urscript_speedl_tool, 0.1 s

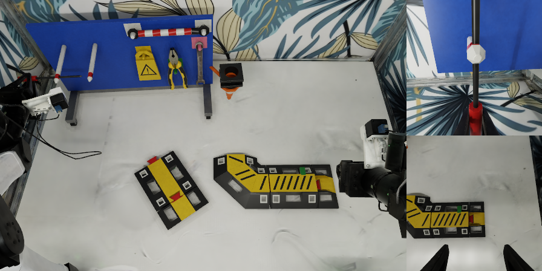R 315 642 257, 1 82 58, 100 0 -2, 63. L -458 621 501, -1 8 100, 0 100 -8, 12. Camera 861, -2 88 48, 100 2 0

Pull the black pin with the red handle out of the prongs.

speedl(in_tool([0.000, 0.000, 0.000, 0.00, 0.00, 0.00]), a=5) # right
rq_move(78) # right
speedl(in_tool([-0.106, 0.001, -0.003, 0.00, 0.00, 0.00]), a=5) # left
rq_move(255) # left
